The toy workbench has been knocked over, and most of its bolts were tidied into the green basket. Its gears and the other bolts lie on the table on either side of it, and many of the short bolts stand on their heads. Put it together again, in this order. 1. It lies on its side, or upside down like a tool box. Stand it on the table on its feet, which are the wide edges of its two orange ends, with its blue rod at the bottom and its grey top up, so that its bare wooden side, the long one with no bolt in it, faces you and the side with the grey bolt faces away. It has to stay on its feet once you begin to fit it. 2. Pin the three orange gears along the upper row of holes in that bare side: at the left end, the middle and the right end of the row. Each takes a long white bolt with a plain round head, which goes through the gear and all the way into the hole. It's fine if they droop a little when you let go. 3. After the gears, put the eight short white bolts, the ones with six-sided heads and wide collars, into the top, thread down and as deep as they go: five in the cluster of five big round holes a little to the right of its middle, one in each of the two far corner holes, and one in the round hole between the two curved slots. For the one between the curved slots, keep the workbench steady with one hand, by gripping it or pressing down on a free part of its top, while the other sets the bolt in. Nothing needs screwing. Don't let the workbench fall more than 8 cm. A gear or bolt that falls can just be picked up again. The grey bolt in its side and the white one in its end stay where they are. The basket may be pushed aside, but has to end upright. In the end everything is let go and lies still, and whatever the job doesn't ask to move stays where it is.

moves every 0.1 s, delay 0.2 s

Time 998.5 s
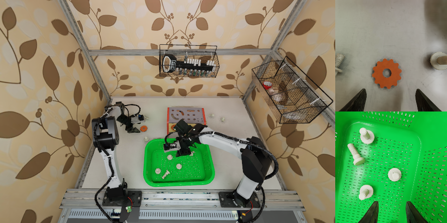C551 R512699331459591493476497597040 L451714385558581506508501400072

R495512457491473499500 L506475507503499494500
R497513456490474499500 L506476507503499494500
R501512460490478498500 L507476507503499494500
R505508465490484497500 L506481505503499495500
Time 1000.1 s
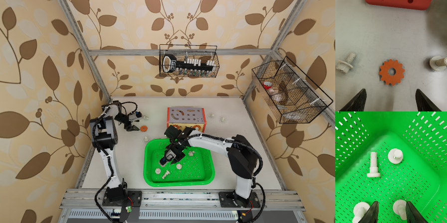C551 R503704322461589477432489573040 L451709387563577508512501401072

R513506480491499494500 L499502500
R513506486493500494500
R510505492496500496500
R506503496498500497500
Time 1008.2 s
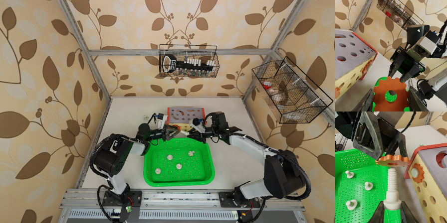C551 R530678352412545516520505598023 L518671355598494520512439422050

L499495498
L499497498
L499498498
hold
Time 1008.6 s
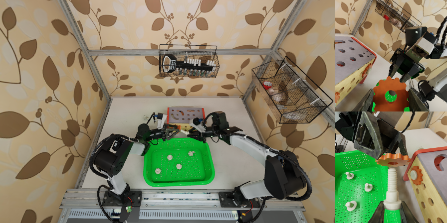C551 R530677352412544516520504598023 L517669355598492521512442420050

hold
hold
hold
L503502500
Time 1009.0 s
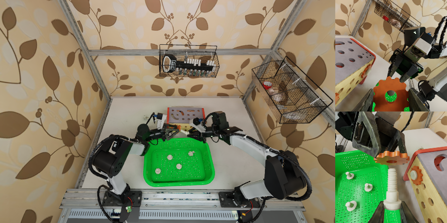C551 R530677352412544516520504598023 L517668355597491521512443419050

L506502500
L506503500
L506504501
L506505502
L507506502
L508507502
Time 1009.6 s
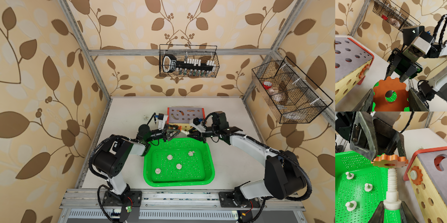C551 R530677352412544516520504598023 L519668354598491520511443419050

L505507504
L503507505
L503508504
L503508504
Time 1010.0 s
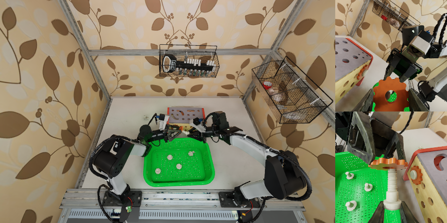C551 R530677352412544516520504598023 L520668353598491520512443418050

L503508504
L502507504
L502504503
R498498500 L502502501
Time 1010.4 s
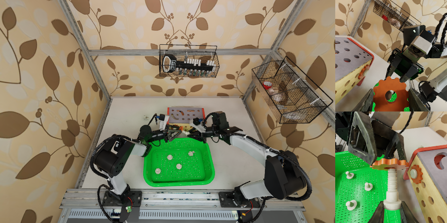C551 R530677352412545517521505598023 L520669354597491521512443419050

R498498500
R499498500
R499498501
R499498501
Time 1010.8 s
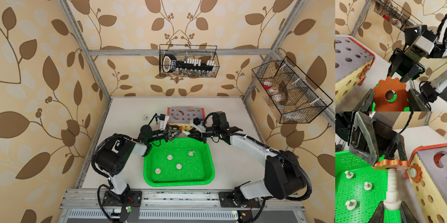C551 R531678352412545517521505598023 L521670354597491521513443419050

R499498500
R499498500
R499498500
R499498500
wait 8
L501503500
L502503500
L503504500
L503505501
L503505500
R498499499 L503505500
L500502500
R502503501 L497501503
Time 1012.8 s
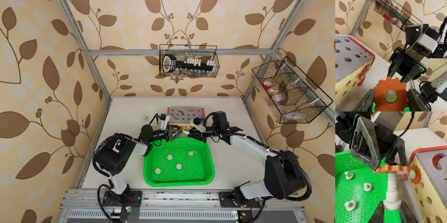C551 R530677352412544517520504598024 L522670354598492520512442419050

R503503501 L496501504
R503503501 L496501504
R503503501 L497501503
R502503501 L497501502
R502503501 L497501502
R501503500 L498500502
R501503500 L498500502
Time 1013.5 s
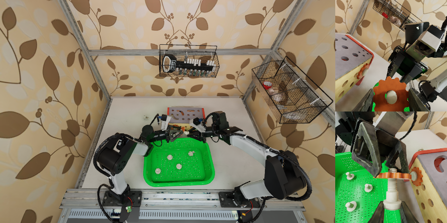C551 R530676352411543516519503598024 L523671354598492520511442419050

R501503500 L498500502
R502502500 L498500502
R501502500
hold
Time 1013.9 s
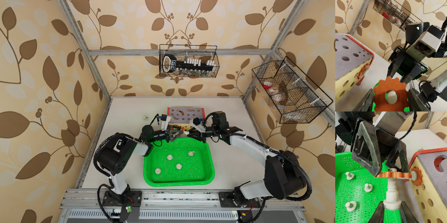C551 R530677352411543516520503598024 L523671354598492520512442419050

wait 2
L502501498500500499490
L505501497
L507502497500499497490
L509503496500499496490
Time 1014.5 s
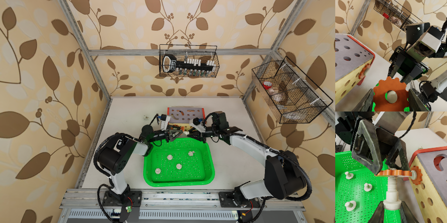C551 R530677352412544517520504598024 L522671354598492520512442419050

L510503496500498496490
L509502496499498496490
R499498499 L505500497499499497490
R499498499 L503498498
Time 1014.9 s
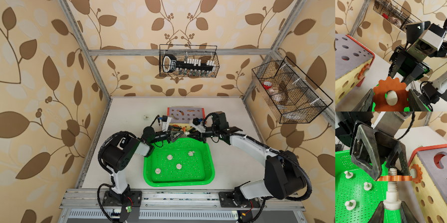C551 R530678352412545517521504598024 L524673354597490521511443419050

R499497500 L502498498
R499497499 L502497497
R499498499 L502497497
R499498499 L502498498
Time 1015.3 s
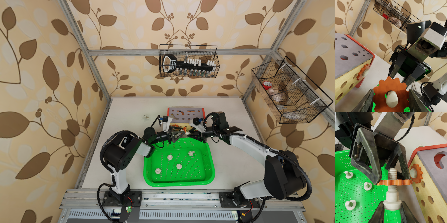C551 R530678352412545517521504598024 L525673354597489521511443419050

R499498499 L501498498
L501499499
hold
hold
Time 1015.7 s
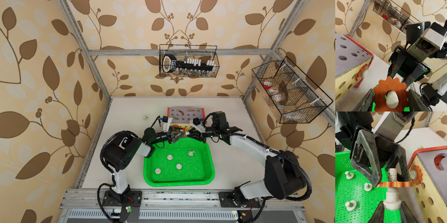C551 R530677352412544517520504598024 L525673354597488522511442419050

hold
hold
L500499500500499500518
L500499500500499500518
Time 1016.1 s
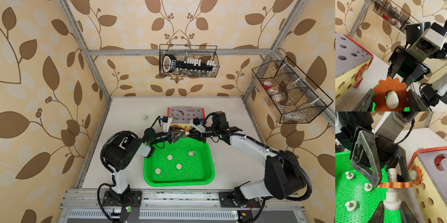C551 R530677352412544516520504598024 L525673353597488522511442419050

L500499500500500500517
hold
L500498499
L500498499
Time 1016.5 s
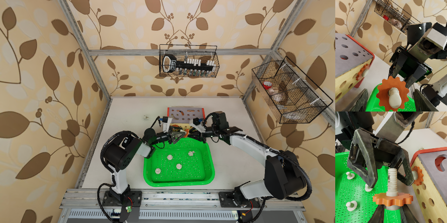C551 R530677351411544516520504598024 L525673354597488523512441420067

L500498499
L500498499
L485497499502500501500
L471496499503499501500
L458494499504499502500
L467489497506500501500
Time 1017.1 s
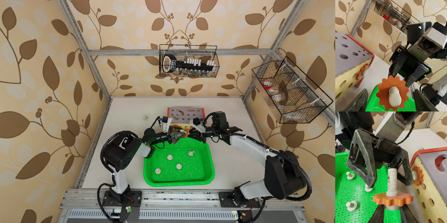C551 R530677351411544516520504598024 L524674354597489523512441420068

R500502500496504498490 L483485498514500503500
R499503499491506496490 L495487500519499507500
R499504499488509495490 L498491504523498510500
R498504498485511494490 L499490508526496512500
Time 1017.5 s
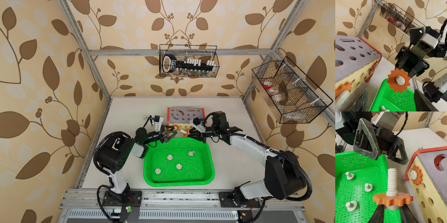C551 R530677352412544517521505598023 L514673356596490526517444419068

R498502500486512494490 L499490512528496513500
R499499502486513494490 L498491514528495514500
R500498503487514494490 L497491515528495514500
R500499503486515494490 L497492515528495515500
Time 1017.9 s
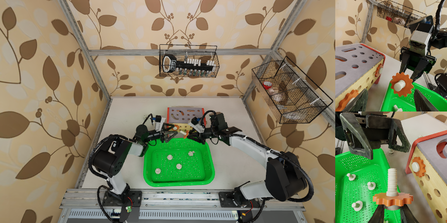C551 R530679351416552519531517594023 L514672357596495526523465409068

R500499502487515494490 L497492516528496515500
R500499502487515495490 L497491516527496515500
R500499502488516495490 L496491516527497515500
R500499503488516495490 L496491515527497516500
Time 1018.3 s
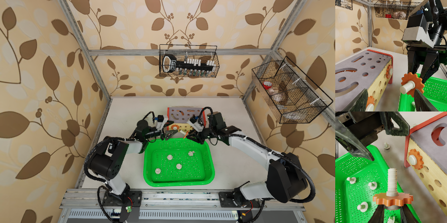C551 R530680350422559522544526586023 L514671361596501528528492404068

R499498503489516495490 L496491515527498516500
R499497504490517495490 L496491515527498516500
R500498503490517495490 L496491515527499516500
R500499503490518495490 L495491515527499516500
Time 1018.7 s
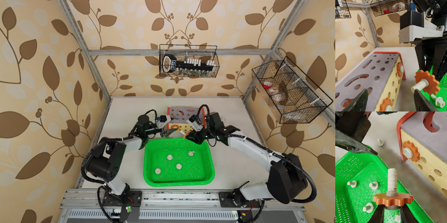C551 R530681350429566525557534575024 L514670365595508530528519406068

R501498504491518495490 L495490514527500516500
R501498504492518495490 L495489514527501517500
R501498505493519496490 L495488514527502517500
R501499504493519496490 L495489514526502517500
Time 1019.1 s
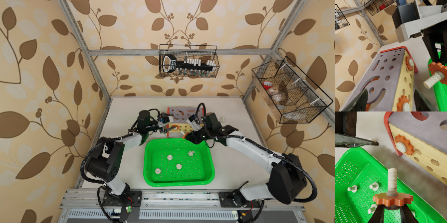C551 R529682349437572528570538561024 L513670370594515532522545413068

R500499505493520496490 L495491513525503517500
R500498505494520496490 L495493512525503517500
R500498506495520496490 L495494513524504517500
R501501506495521496490 L495497513523505517500
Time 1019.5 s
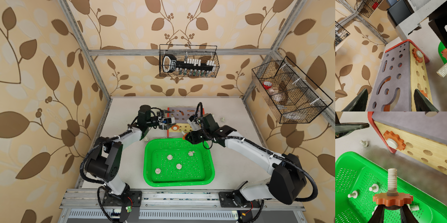C551 R529683349445577532580539545023 L513667374592521533511568427068

R501503506495521496490 L495498514522505518500
R501503506495521496490 L495502515521506518500
R500504506496521496490 L495506514520506519500
R500505506497522496490 L494506513520507518500
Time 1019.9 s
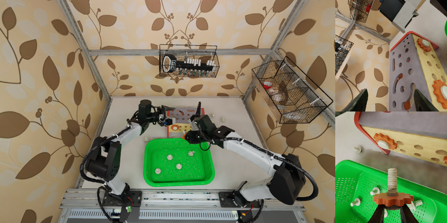C551 R529682348453580537588538528024 L513663378591526534496584446068

R501506506498522496490 L494509512519507518500
R501505507499522497490 L494512512518508517500
R502506512500521497490 L495523508511506513500
R501506515500519497490 L495530504505503509500
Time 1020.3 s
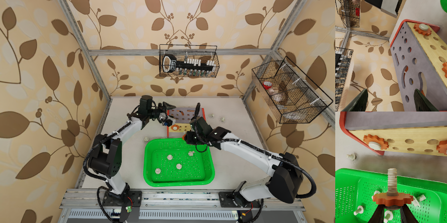C551 R529684348462583542592537510024 L512664382588533533479592467068

R501506515501515497490 L496529501501501505500
R501506516501510498490 L495528499497500504500
R501505515502506498490 L495524499496499503500
R500505516502504498490 L495520499495499503500
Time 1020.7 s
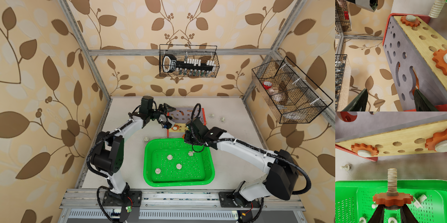C551 R529686350471584546593536494024 L512670383587538532470592474068

R499504517502503499490 L495519499495498503500
R499503518503502499490 L494522498493498503500
R498501518503502499490 L494525497492498504500
R496500517503501500490 L493527497491498504500
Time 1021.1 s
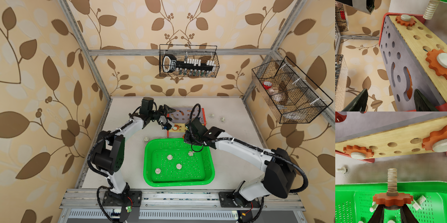C551 R530688351473585546593535491024 L512672383586539532469591474068

R496501516503501499490 L493530496490497505500
R497500515503501499490 L493531496490497505500
R496500513 L493531496490497505500
R496499512503500499490 L493531496490497505500
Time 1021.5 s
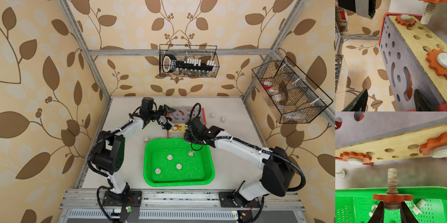C551 R531688353474585546593535490024 L512672383586539532469591474068

R496499511503500499490 L493531496490497505500
R497498511503500499490 L493530496490497505500
R497498511 L493530496490497505500
R498499509 L493530496490497505500
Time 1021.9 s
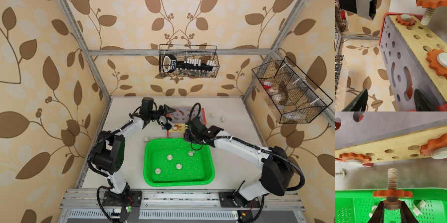C551 R530689353474585546593535490024 L512672383587539532469592475068

R499499506 L493530495490498505500
R500499503 L493530496489497505500
R500499502 L493530496489497505500
L493530495489497505500
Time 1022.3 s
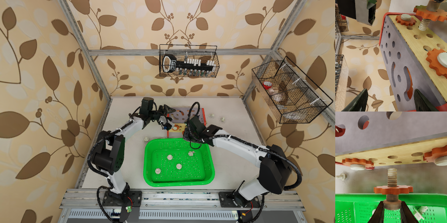C551 R530688356474584548593534490024 L512672383587538532469592475068

L493530495489497505500
L493530496489497505500
L493530496489497505500
R501501503 L493530496489497505500
R501501506 L493530495489497505500
R501502508 L493530496489497505500
R500501508 L493530496489497505500
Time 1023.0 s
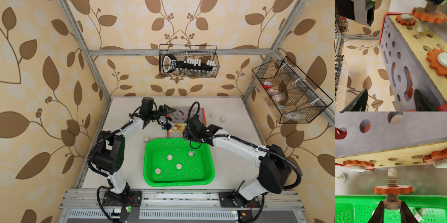C551 R530688357475584549594534490024 L512672383587538532469592475068

R499501506 L493530495489497505500
R498501506 L493530495489497505500
R497501505 L493530496489497505500
R497501503 L493530496489497505500
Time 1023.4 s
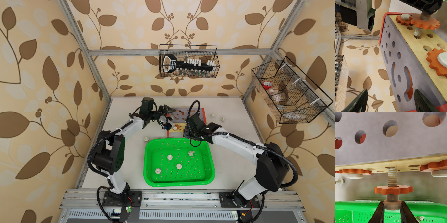C551 R531689360476584549594533489024 L512672383587538532469592475068

R498500503 L493530495489498505500
R499499502 L493530495489498505500
R499499502 L493530495489498505500
R499499502 L493530495489498505500
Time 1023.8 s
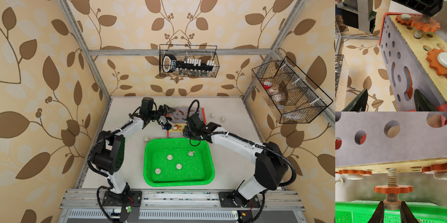C551 R530689360475584548594533490024 L512672383586538532469592475068

R499499502 L493530495489498505500
R499499502 L493530495489498505500
R499499502 L493530495489498504500
R499499502 L493530495489498504500
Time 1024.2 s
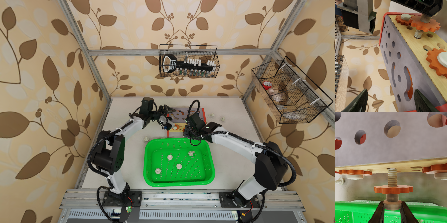C551 R530689360475584548594534490024 L512672383586538532469592475068

R499499502 L493530495489498504500
L493530495488498504500
L493530494488498505500
R500500497 L493530494488498505500
